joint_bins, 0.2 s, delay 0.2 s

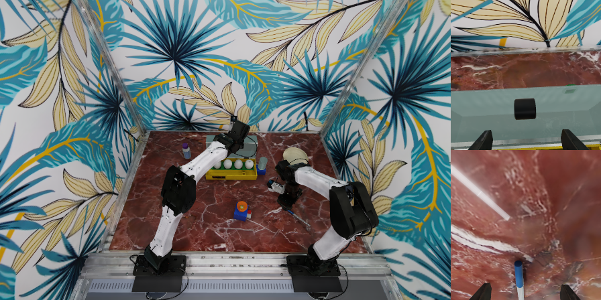R joints 17 97 59 -60 7 -30, 244 -251 40, -12 -15 -98, 74 -68 1, 58. L joints -36 126 118 -35 -26 -23, 522 13 191, 77 -2 -64, -4 -100 -1, 58. Camera -106 55 889, 62 -1 -78, 0 -100 1

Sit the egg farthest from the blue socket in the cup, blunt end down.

135 126 141 119 116 161 163 137 116 123 124 155 155 162
